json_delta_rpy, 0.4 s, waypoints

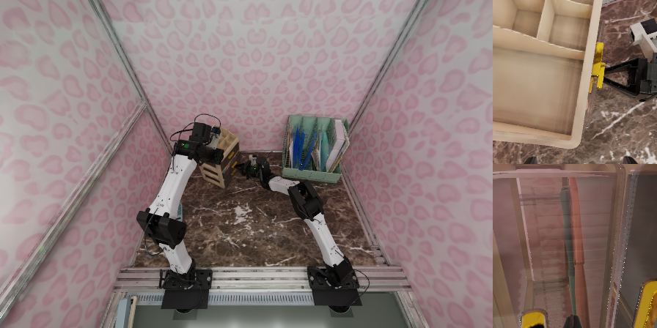R 534 114 113, 46 87 -17, -9 -15 -98, 0. L 442 190 308, 59 -18 -79, -33 -94 -3, 55. Camera -93 40 898, 63 2 -77, 0 -100 -2

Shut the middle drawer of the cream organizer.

{"right": {"position": {"x": 3.8, "y": 18.8, "z": -8.7}, "rotation": {"roll": -0.8, "pitch": 1.5, "yaw": 0.3}}, "left": {"position": {"x": 44.0, "y": -14.0, "z": -12.8}, "rotation": {"roll": -2.5, "pitch": -2.4, "yaw": -9.0}, "grip": 0.58}}
